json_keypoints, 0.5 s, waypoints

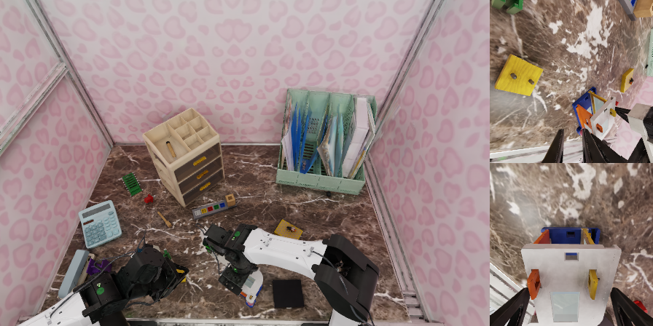R 154 -35 71, 2 1 -100, 85 -53 1, 89. L 143 136 102, 42 -50 -76, 49 -58 65, 20. Camera -103 -57 912, 63 2 -77, 1 -100 -1
{"right": {"points": [151.7, -36.4, 191.2, 107.4, -6.1, 70.7, 200.4, -63.8, 71.7]}, "left": {"points": [92.6, 195.8, 193.3, 152.6, 124.1, 115.3, 132.5, 147.4, 89.0]}}

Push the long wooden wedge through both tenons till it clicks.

{"right": {"points": [156.3, -38.0, 232.3, 110.3, -5.4, 113.1, 200.4, -67.7, 111.6]}, "left": {"points": [92.5, 195.6, 193.2, 152.6, 123.9, 115.3, 132.3, 147.4, 88.7]}}
